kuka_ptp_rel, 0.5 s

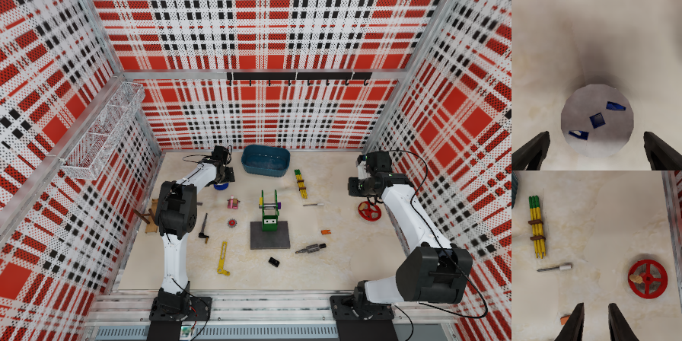R joints -4 82 72 -48 0 0, 363 -327 196, 53 -1 -85, -6 -100 -2, 22. L joints -12 125 96 -35 -12 -23, 514 219 65, 47 11 -88, 22 -98 0, 89. Camera -125 52 895, 64 0 -77, -1 -100 0

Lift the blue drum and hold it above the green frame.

R: GRIP(20.9)
L: PTP_REL {A1 0.23, A2 2.09, A3 0.36, A4 2.00, A5 -0.20, A6 0.18}
L: GRIP(90.6)
